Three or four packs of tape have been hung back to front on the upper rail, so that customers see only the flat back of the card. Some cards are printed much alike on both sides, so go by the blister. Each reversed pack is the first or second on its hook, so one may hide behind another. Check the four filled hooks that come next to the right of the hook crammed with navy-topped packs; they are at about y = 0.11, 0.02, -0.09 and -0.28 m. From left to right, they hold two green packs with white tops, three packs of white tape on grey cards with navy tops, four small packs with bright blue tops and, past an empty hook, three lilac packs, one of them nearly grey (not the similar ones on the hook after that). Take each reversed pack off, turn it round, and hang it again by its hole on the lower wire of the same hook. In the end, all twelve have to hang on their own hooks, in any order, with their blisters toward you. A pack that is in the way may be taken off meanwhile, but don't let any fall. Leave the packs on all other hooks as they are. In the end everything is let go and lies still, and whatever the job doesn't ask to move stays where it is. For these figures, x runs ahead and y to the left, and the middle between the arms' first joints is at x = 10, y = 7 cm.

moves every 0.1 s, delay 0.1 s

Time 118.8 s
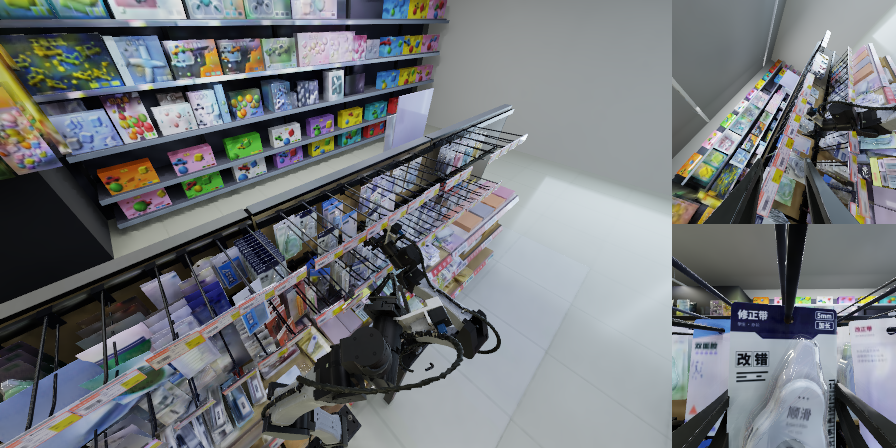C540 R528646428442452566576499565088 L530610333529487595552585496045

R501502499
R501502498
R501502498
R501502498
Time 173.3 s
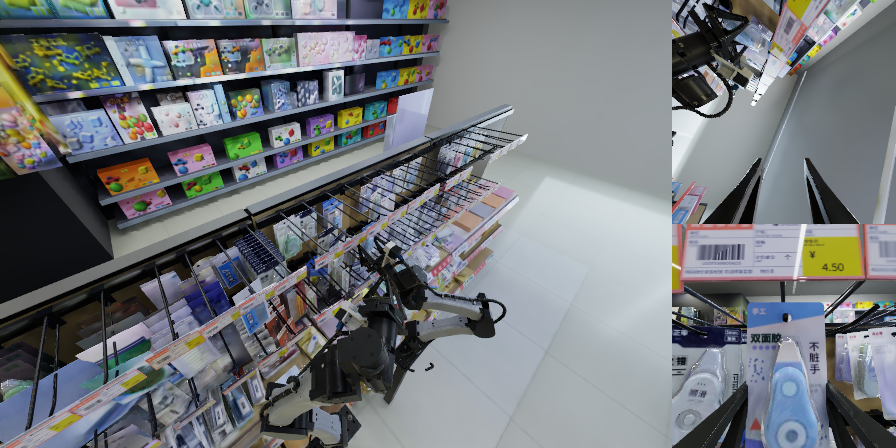C540 R522647403445448566577500564071 L527612334526490596447415505045

L507494497502505501500
R502498499 L507494497502505501500
R502498499 L508496497503505501500
R502498499 L508496498503505501500
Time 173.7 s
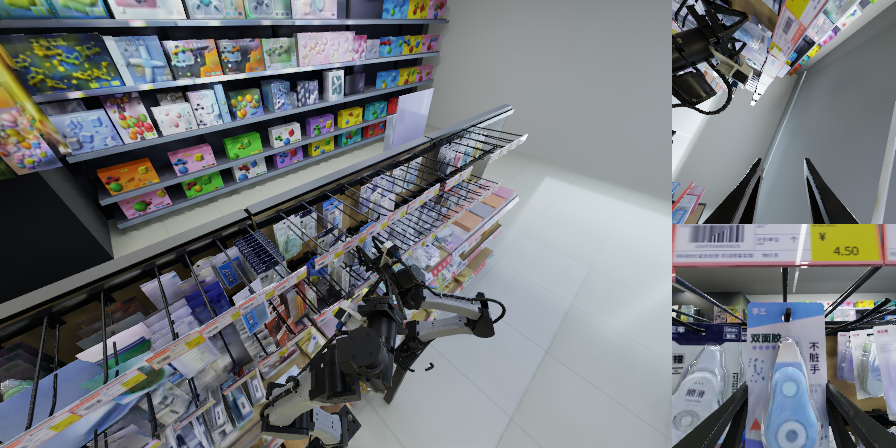C540 R521647403445449566576500565071 L527611334526490596447415505045

R502498499 L508496498502504501500
R502498499 L507495497502505501500
R502498499 L507495497503505501500
R501499499 L507495498503505501500
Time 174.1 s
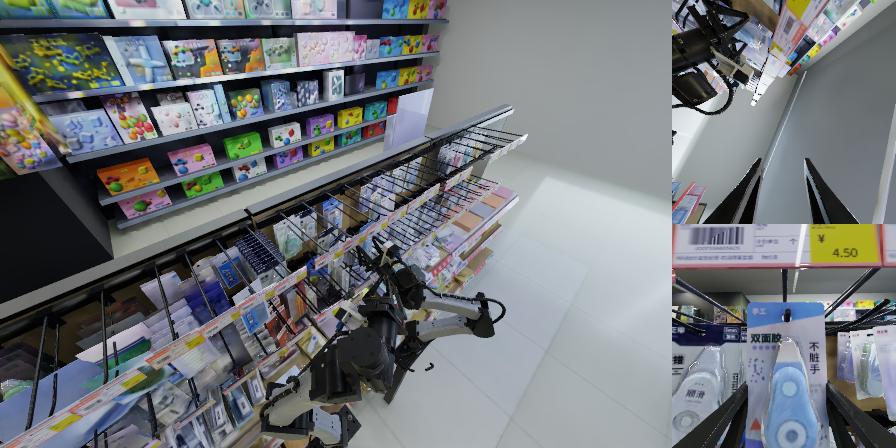C540 R521647403445449566576500565071 L527612334526490596447415505045

L507495498502505501500
R502499500 L507495497502505501500
R502499500 L508495497503505501500
R502499500 L508496497503505501500
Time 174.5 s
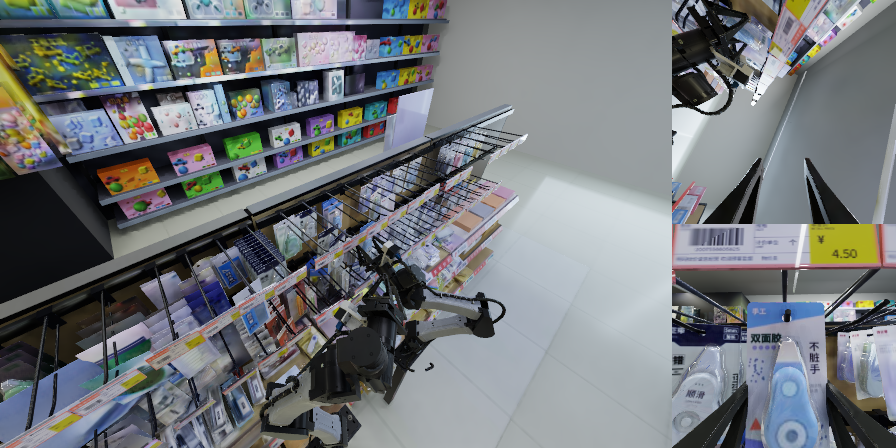C540 R521647403445449566576501565071 L527612334526490596447415505045

L508496498503505501500
R502499499 L507494497502505501500
L507494497502505501500
L507494497503505501500
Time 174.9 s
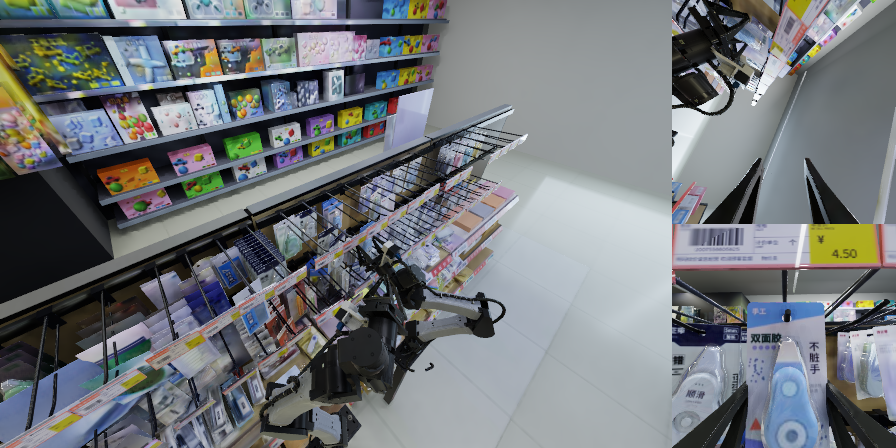C540 R521647403445449566576501565071 L527612334526490596447415505045

R502499500 L507496498503505501500
R502499500 L508496498502505501500
L508495497502505501500
L507494497502505501500
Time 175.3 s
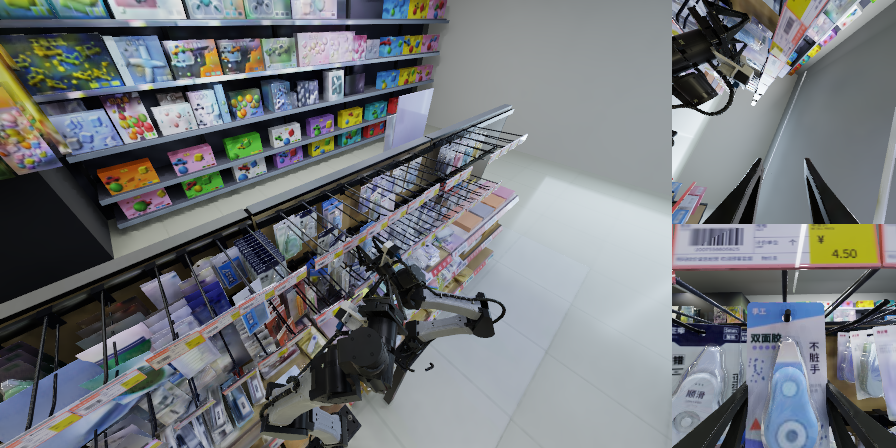C540 R521647403445449566576501565071 L527612334526490596447415505045

L508495497503505501500
L507495498503505501500
L508496498503505501500
L508495497503505501500
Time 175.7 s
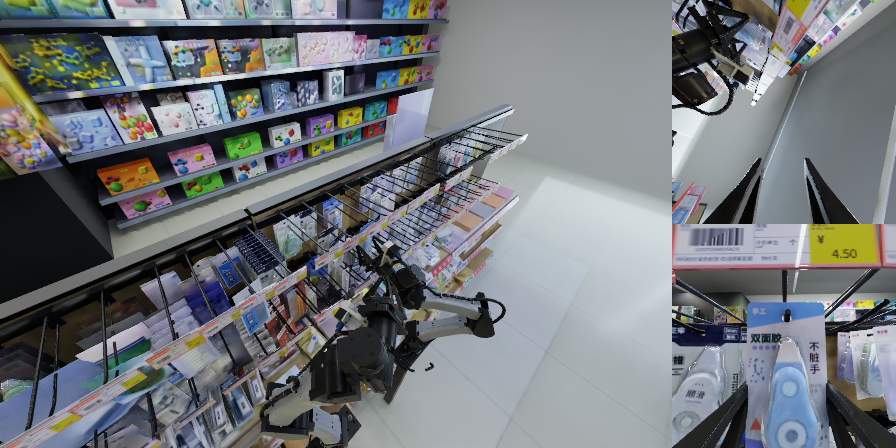C540 R521647403445449566576501565071 L527612334526490596447415505045

L508495497502505501500
L508495497503505501500
L507494497503505501500
L507495498503505501500
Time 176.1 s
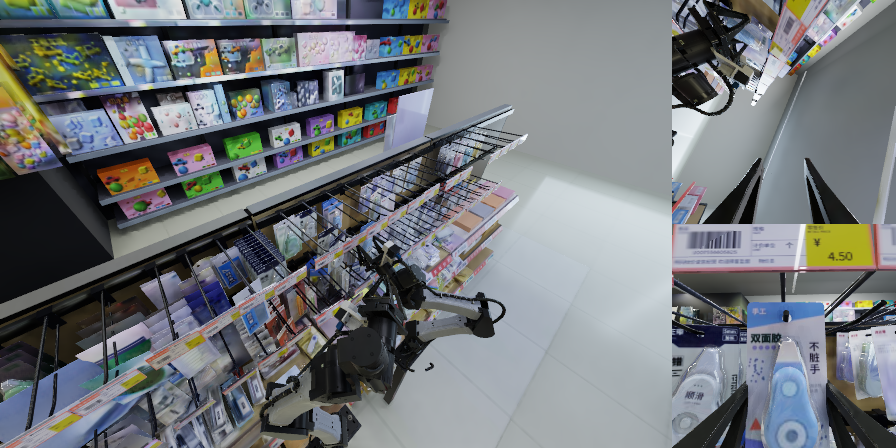C540 R521647404445448566577501564071 L527612334526490596448415505045

L507495497502505501500
R496502504 L507495497502505501500
R492503508 L507494497502505501500
R490504511 L507495498502505501500
R486505513501499500490 L508495498502505501500
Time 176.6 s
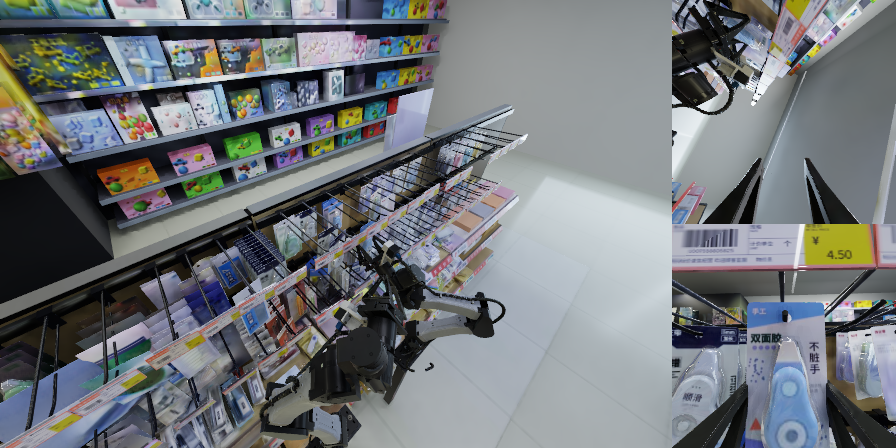C540 R520647405446449567577501564071 L526611334526490596447415505045

R484503516 L508496497502505501500
R481500518502497501490 L509496497503505501500
R484498514502497502490 L509496497503505501500
R488498509501497502490 L508496498503505501500
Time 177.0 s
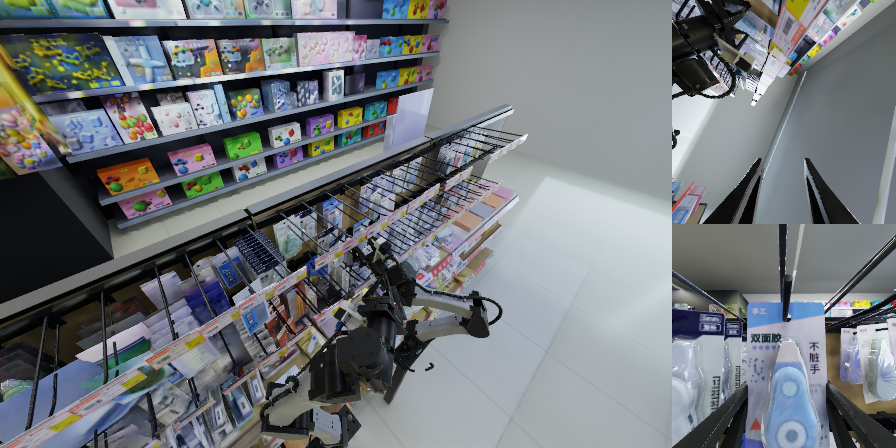C540 R515649411447449567578501563071 L527612334526490596448415505045

R492500504501496501517 L507494498503505500500
R496501502500497500517 L507494497503505500500
R497501501500498499515 L507494497503505500500
R497501501 L507494497503505501500
